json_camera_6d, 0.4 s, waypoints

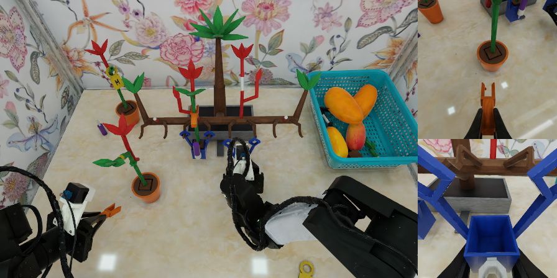R 92 67 746, 4 -60 80, 100 -4 -8, 40. L -249 179 597, 38 -18 91, 89 35 -31, 13. Camera 710, -5 -59 -80
{"right": {"position": [0.092, 0.067, 0.746], "rotation": [-0.083, -0.800, -0.594, 0.996, -0.042, -0.083], "gripper": 0.040}, "left": {"position": [-0.249, 0.179, 0.597], "rotation": [0.258, -0.920, -0.295, 0.887, 0.346, -0.305], "gripper": 0.013}}

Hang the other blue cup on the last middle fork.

{"right": {"position": [0.096, 0.062, 0.744], "rotation": [-0.066, -0.794, -0.605, 0.996, -0.018, -0.084], "gripper": 0.034}, "left": {"position": [-0.249, 0.179, 0.598], "rotation": [0.257, -0.920, -0.295, 0.887, 0.346, -0.305], "gripper": 0.000}}
